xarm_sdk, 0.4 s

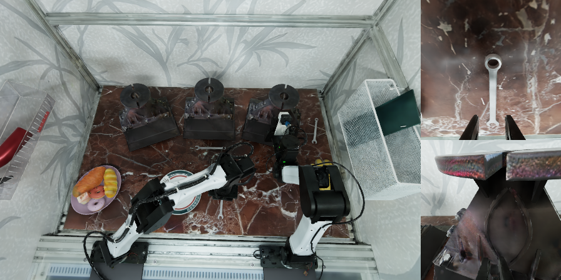R 506 -278 126, 99 5 -14, 5 -100 -4, 10. L 202 -64 42, -18 2 -98, -8 -100 -1, 27. Camera 28 -32 927, 43 2 -90, 3 -100 -1
right.set_servo_cartesian([505.9, -277.7, 125.7, -164.2, -81.9, -13.0])
right.set_gripper_position(90)
left.set_servo_cartesian([201.7, -64.0, 42.3, -179.5, 10.3, -4.4])
left.set_gripper_position(244)

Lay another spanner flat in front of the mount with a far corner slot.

right.set_servo_cartesian([505.6, -279.4, 121.1, -165.0, -81.0, -12.6])
right.set_gripper_position(0)
left.set_servo_cartesian([201.7, -64.1, 42.3, -179.4, 10.2, -4.5])
left.set_gripper_position(253)
